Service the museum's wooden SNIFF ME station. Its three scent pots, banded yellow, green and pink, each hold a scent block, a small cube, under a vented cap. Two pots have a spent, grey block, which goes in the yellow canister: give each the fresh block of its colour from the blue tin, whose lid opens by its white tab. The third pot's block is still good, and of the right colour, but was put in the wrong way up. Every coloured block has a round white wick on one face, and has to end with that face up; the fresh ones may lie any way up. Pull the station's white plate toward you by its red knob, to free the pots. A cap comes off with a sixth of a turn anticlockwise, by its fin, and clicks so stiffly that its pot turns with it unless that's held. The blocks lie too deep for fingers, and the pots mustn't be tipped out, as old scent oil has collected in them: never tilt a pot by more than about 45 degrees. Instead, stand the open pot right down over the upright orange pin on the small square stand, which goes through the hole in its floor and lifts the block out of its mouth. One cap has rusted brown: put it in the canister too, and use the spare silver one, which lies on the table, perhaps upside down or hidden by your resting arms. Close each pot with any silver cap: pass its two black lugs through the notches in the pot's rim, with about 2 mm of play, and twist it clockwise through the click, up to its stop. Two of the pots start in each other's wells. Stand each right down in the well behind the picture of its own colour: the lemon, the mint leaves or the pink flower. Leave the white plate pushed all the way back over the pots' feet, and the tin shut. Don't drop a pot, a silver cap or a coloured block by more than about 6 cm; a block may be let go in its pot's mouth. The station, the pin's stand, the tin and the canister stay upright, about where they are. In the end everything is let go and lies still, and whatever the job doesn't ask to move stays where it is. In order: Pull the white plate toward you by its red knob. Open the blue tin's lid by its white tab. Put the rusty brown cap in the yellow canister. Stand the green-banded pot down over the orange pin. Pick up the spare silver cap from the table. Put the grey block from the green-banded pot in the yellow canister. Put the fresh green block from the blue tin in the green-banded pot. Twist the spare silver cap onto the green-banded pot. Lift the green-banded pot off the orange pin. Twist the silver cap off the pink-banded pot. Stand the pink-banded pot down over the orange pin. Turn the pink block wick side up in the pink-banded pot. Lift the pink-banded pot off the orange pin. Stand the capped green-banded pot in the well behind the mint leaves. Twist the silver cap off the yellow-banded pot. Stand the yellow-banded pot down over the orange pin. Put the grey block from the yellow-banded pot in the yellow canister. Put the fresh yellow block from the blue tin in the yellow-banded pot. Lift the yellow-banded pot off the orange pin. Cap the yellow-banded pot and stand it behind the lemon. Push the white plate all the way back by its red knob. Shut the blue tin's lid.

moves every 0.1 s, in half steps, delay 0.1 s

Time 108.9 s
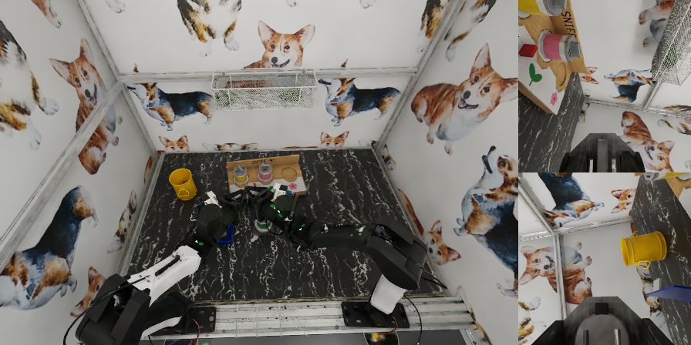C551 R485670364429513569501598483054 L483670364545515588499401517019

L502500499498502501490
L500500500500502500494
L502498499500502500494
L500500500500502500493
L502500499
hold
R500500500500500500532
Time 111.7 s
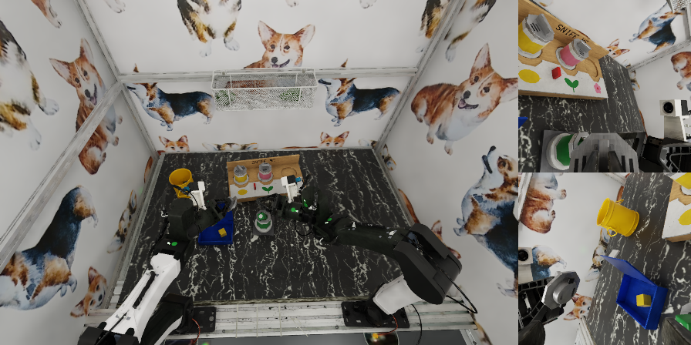C551 R499674356411525538539585536084 L472668355560530575561423482008

R506548473561426442460 L493512452533546588493
R510550472560428440460 L491512453534546590493
R513554470560428438477 L490506455535544588493
R519556469559426437500 L490500457534544586493
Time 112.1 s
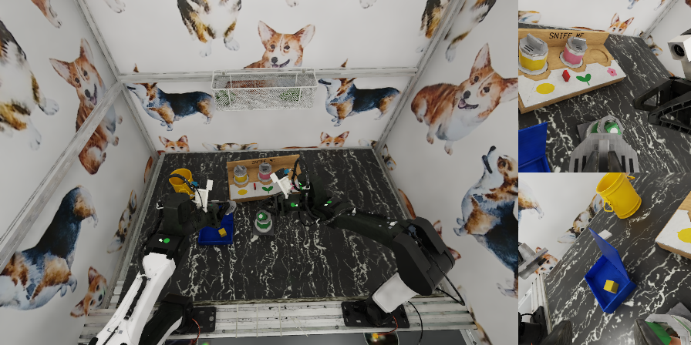C551 R499677357412542520541551576044 L471665349560542568580464452008

R522558470557426435500 L495496464529536570493
R526558470556426433500 L498496469524530555493
R527556474559426435500 L496506476514518536493
R529552480559428435500 L494510483506510523493
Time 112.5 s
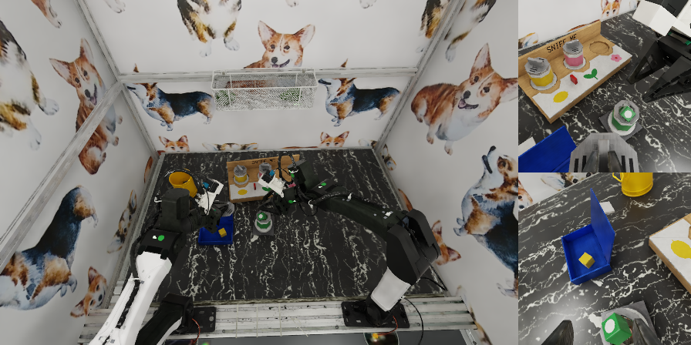C551 R499679358420560511526517595044 L471662346558548566577493437008

R515548480555434442500 L494510487501504515493
R502542480550438448500 L495506491501502508493
R497548478533454460500 L496504493
R496552480522466470500 L498504492
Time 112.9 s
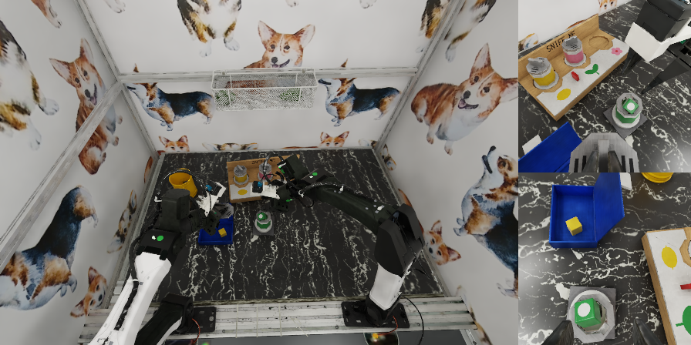C551 R499682359434575511498484599044 L471663345557551565576499435008

R501560477508478479500 L498504492
R501560477499486484500 L498504492
R501548477494490489500 L498504492
R503540476493492492500 L498504492
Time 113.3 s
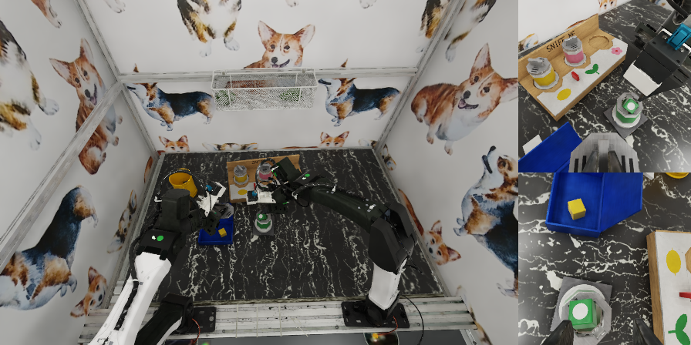C551 R498687359441580511486476596044 L470663345557551565576499435008

R503534476493494492500 L498504494
R503530478494494494500 L499506496
R503528476492494494500 L499506498
R503528476492494494500 L500504500
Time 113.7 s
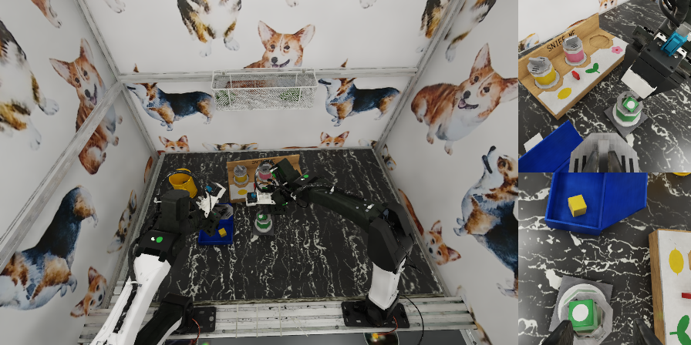C551 R498688359441580511485476596044 L470663344556551565576500435008

R503528476492496494500 L500504500
R503528476492496494500 L500504500
R505528475490496495500 L500504500
R505528475490496495500 L500504500
R505528475490494495500 L500504500
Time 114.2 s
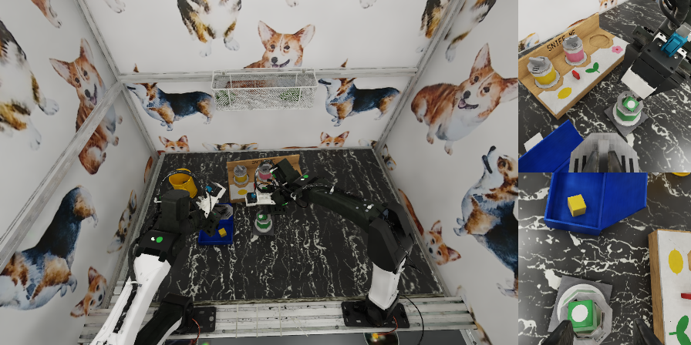C551 R498688359441580512485475596044 L470663344556551565576500435008

R505528475490494495500
R505528475490496495500 L500504500
R505528475490496495500
R505528475490496495500
R503526476490496495500
R503526476490494495500
R505526475490496495500
R503526476490496495500
R503526476490496495500
R503526476490494495500
R503526476490494495500
R503526476490496495500
R503526476490496495500
R503526476490496495500
R503526476490494495500
R503526476490494495500
R503526478490496495500
R505524477490496495500
R505522477490496495500
R505522477490496495500
R507530468487494494500
R508540460484492490500
R508538460485492492500
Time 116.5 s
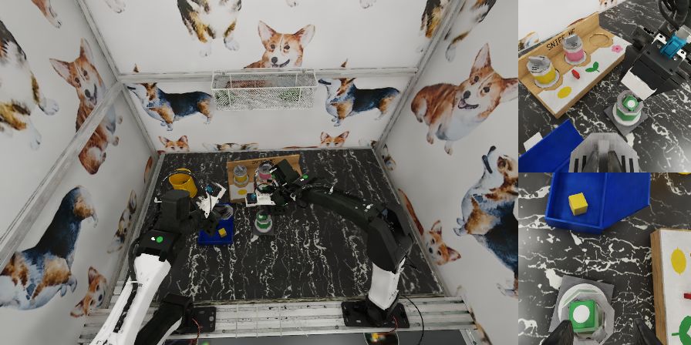C551 R498690358442581510485477596044 L470663344556552565576500435008

R505532465485492494500
R505526471488494495500
R504520473488494495500
R501512485493496498500
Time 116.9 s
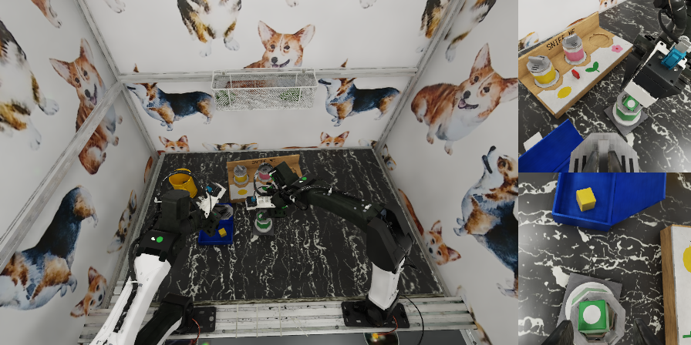C551 R498691357443582509484478596044 L470663344556552565576500435008

R500502494496498499500
R500502494
R500502494
R500502494
R500502494
R500502494
R500502494
R500502494
R498500494
R498500494
hold
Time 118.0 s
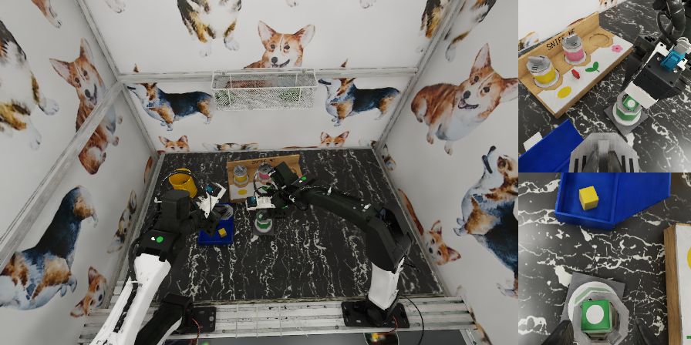C551 R498692357444582508483480596044 L470663344556552565576500435008

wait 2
R496504499500496506500
R494510500502494512500
R496520501504494511500
R500530500502496508500
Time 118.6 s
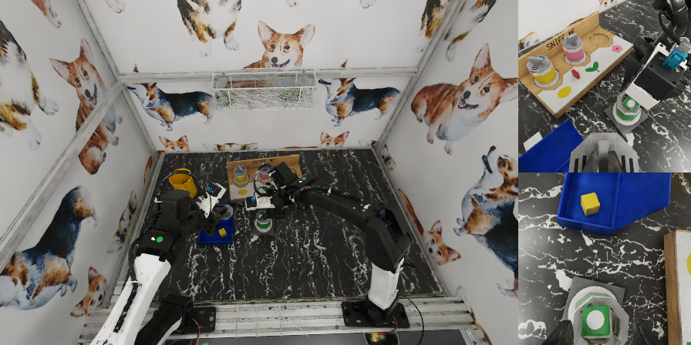C551 R497693356441580506481479596044 L470663344556552565576500435008

R502528499
R503524501501498504500
R504520501
R503512501
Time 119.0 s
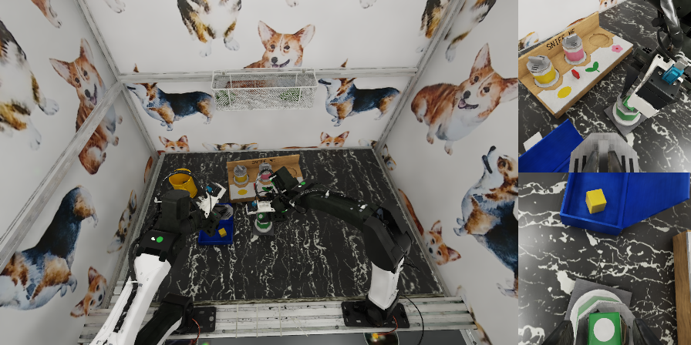C551 R497696355440579505480479596044 L470663344556552565576500435008

R504512501
R504514499
R506514498498502501469
R506514498497502499469
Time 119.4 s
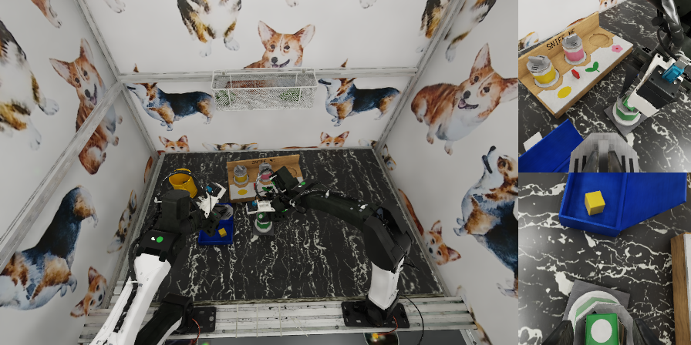C551 R497696356439579505480478595029 L470663344556552565576500435008

R506514498497502499483
R508516499
R510516499
R510516499
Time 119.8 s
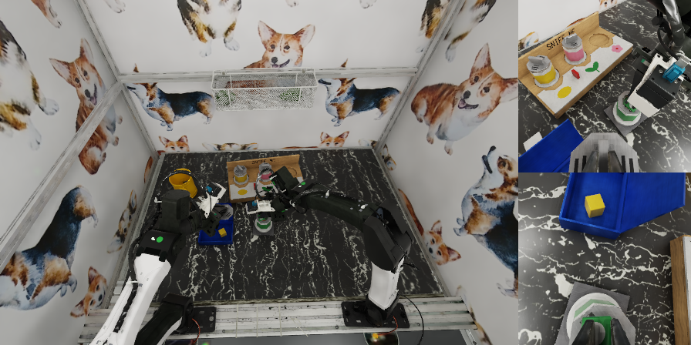C551 R496695356438578505480478595013 L470663344556552565576500435008

R510516499
R510516499
R510516499
R505498503497504499500
R504480507499506503500
R501466515496514514500
R495450525495522525500
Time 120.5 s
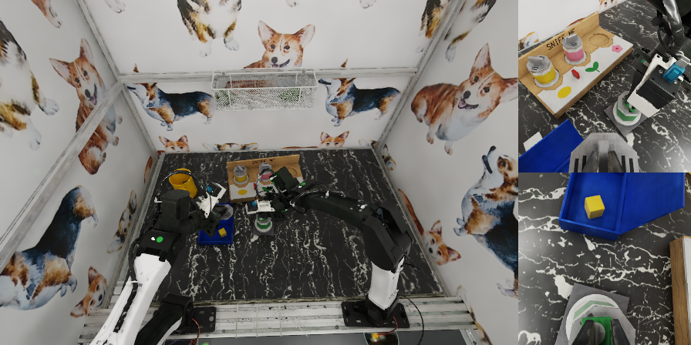C551 R496695356437577505481479596013 L470663344556552565576500435008

R499450523493532536500
R504452518491540545500
R506452513489544550500
R504450520490546554500
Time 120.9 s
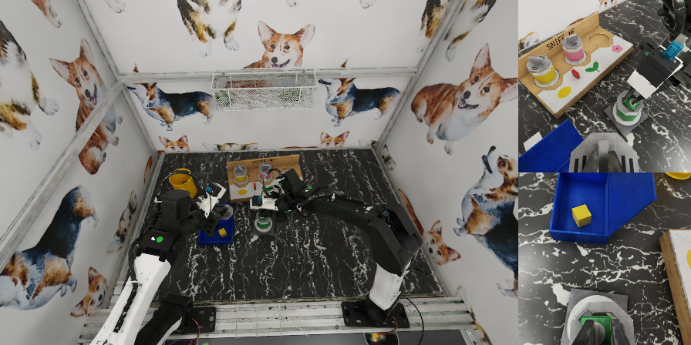C551 R498695357429570510497483599013 L470663344556552565576500435008

R501450523491544556500
R501448523493544557500
R504462513492538547500
R510476505490534539500
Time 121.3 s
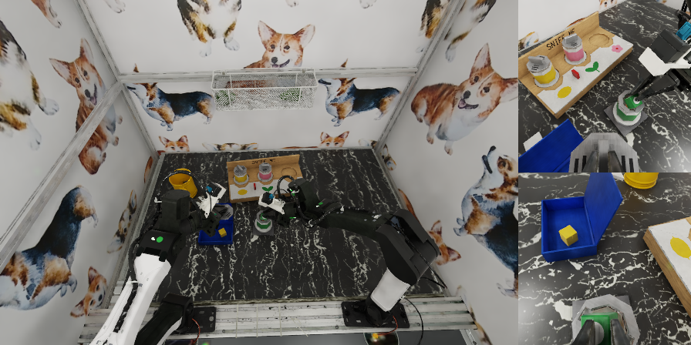C551 R501695357418553522523494597013 L470663344556552565576500435008

R506476506494524527500
R502474508497516518500
R499474509501510510500
R499474511502508508500
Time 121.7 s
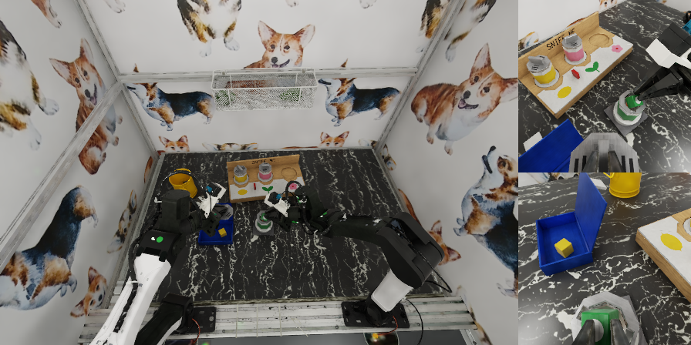C551 R502695356416547527531501595013 L470663344556552565576500435008

R499474509504506507500
R499474509506506506500
R499474509506504506500
R499474509506504504500
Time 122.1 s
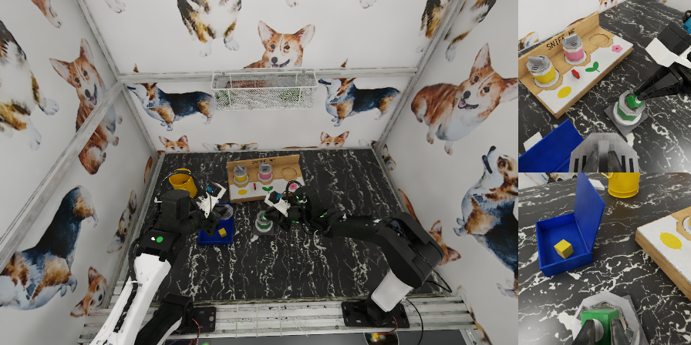C551 R502695357416546527532501595013 L470663344556552565576500435008

R499474509506504504500
R499474509506504504500
R499474509506504504500
R499474509506504504500
R498474507506504504500
R499474509506504504500
R499474509506504504500
R499474509506504504500
R498474507506504504500
R498474507506504504500
R498476507506504504500
R498478507506502504500
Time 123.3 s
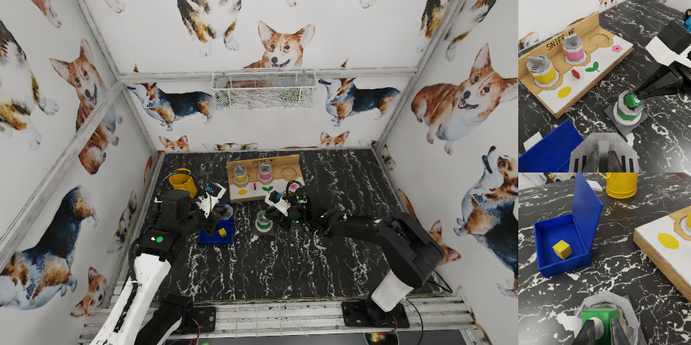C551 R502694357416546528533501594013 L470663344556552565576500435008

R498478507506502504500
R497476505506502504500
R497478505506502504500
R497476505506502504500
R497476505506502504500
R497476505506502504500
R497476505506502504500
R497476505506500506500
R497476505506500506500
R497478503506500504500
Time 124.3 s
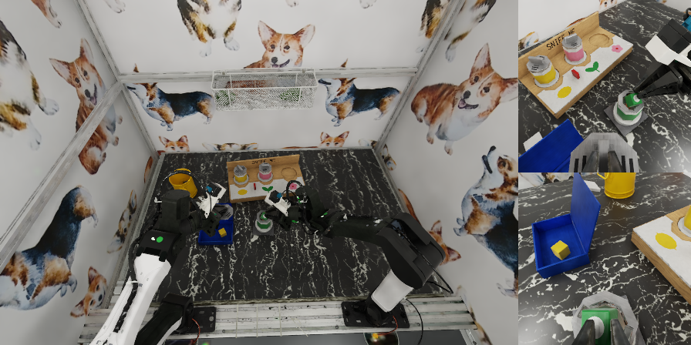C551 R502694357416546529533501594013 L470663344556552565576500435008

R496482501504500505500
R497482503504500505500
R497482503504500505500
R497482503506500504500
R497482503506500504534
R497482503506500504534
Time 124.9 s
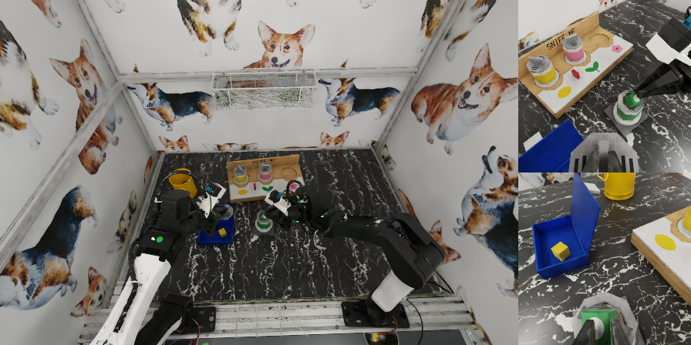C551 R502694357416546529533501594020 L470663344556552565576500435008

R497482503506500504519
R497482503506500504500
R497484503
R499490503
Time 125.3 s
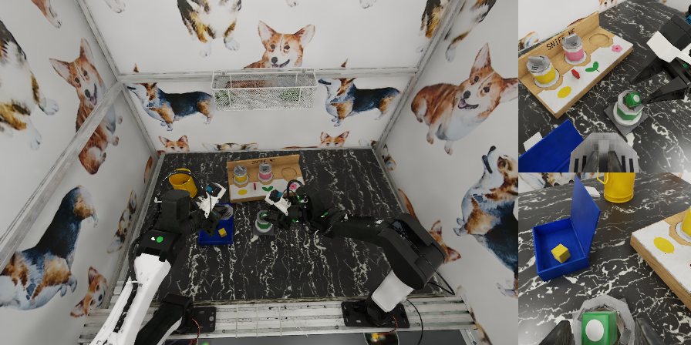C551 R502692358416544530533500594046 L470663344556552565576500435008

R499496503
hold
R499500504515510495500
R497498511530518490500
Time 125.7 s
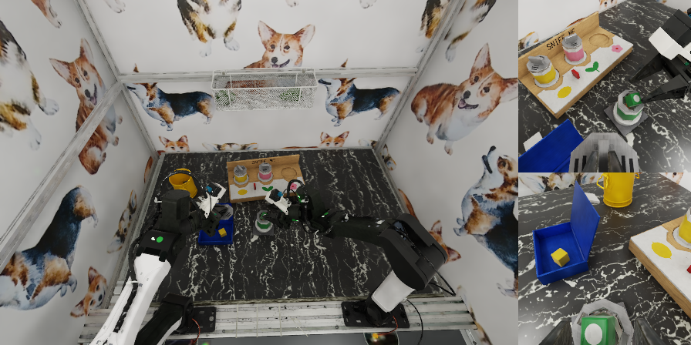C551 R502691358416543532535498594046 L470663344556552565576500435008

R491502497534518489500
R487506485534512489500
R491512490527508491500
R493516498519506494500
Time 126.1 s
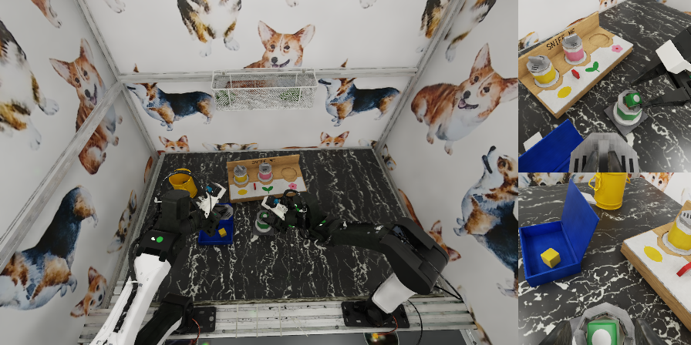C551 R500692356419542542539485591046 L470663344556552565576500435008

R497514509513506496500
R495520510509502495500
R496534508504500492500
R498546507499500492500
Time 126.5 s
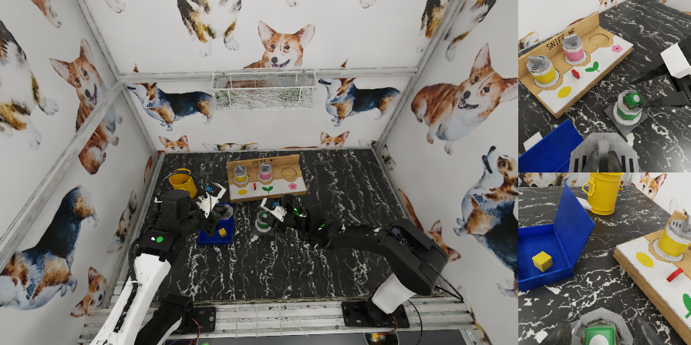C551 R500691357421539547542479588046 L470663344556552565576500435008

R499544504498500492500
R499534503498500494500
R500528500500500494500
R500528500498500494500
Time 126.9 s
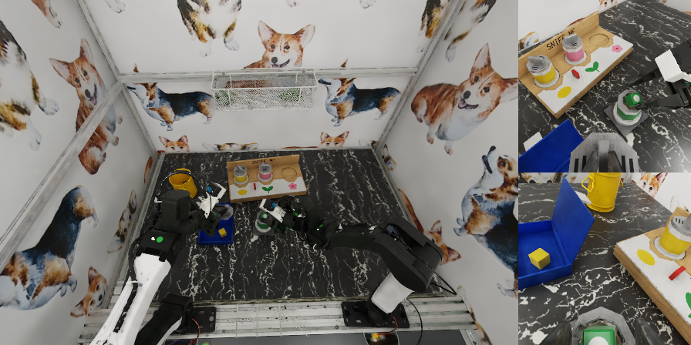C551 R499693358421539547542478588046 L470663344556552565576500435008

R502530499498500492500
R501532497498498492500
R501532497498498492500
R502532499498498492500
R501532497498498492500
R501532497498498492500
R501532497498498492500
R501532497498498492500
R501532497498498492500
R501528497496500495500
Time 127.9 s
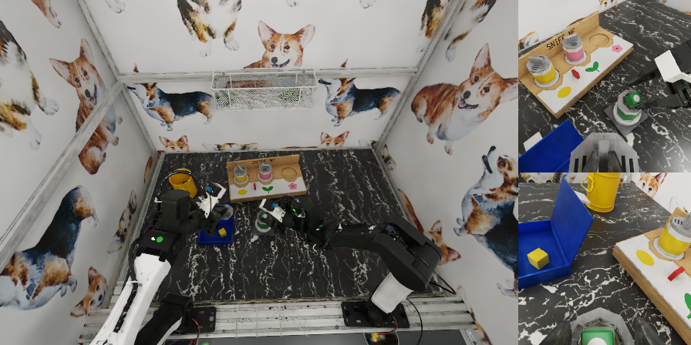C551 R499694358421540547541478588046 L470663344556552565576500435008

R501518497
R500506500
hold
hold
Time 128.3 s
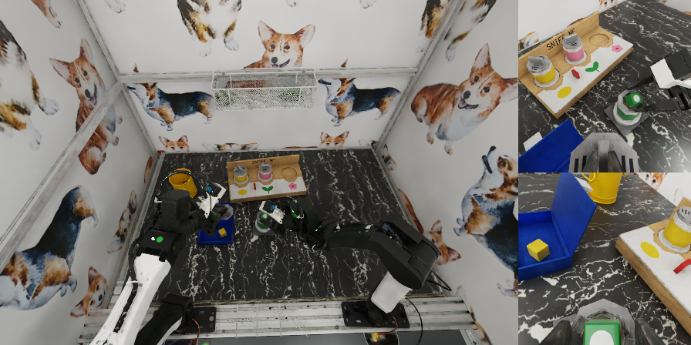C551 R500697357422542546541478589046 L470663344556552565576500435008

R498502501500500500466
R498502501500500500466
R498502501500500500481
R498502501500500500490
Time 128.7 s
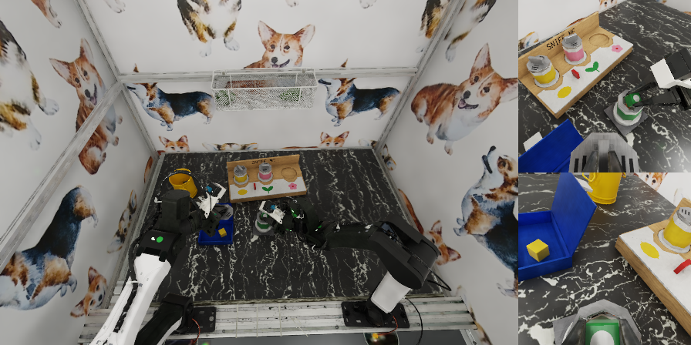C551 R500697357422541546541478589023 L470663344556552565576500435008

R498502501500500500490
R500502500500500500490
R499502498
hold
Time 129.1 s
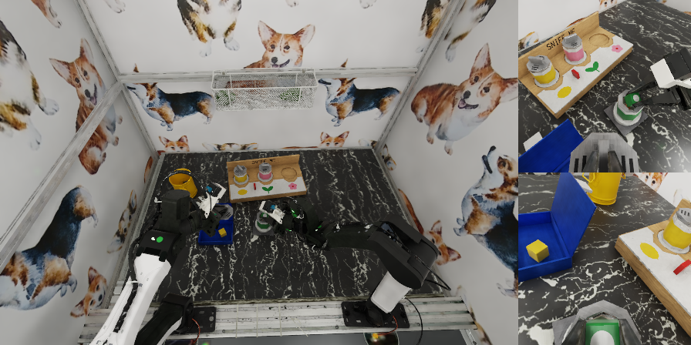C551 R499697357422541547541478589023 L470663344556552565576500435008

R501496497497500497490
R503490495
R506488492493500492490
R508486487489500491490
R508486487483498487490
R507484489478498484490
R506484492470498480490
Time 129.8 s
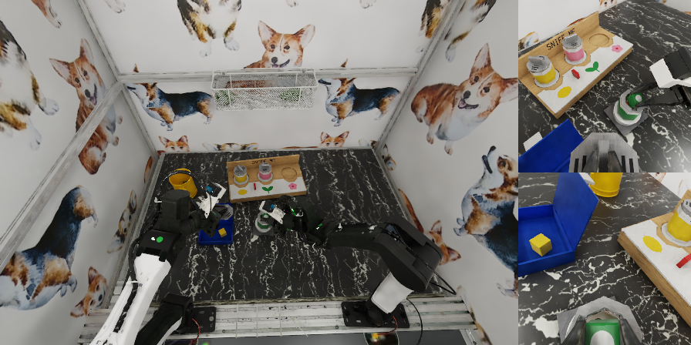C551 R500697357424547544540480590023 L470663344556552565576500435008

R508484491466498480490
R510486491462498479490
R511492488459498478490
R506488498463500483490
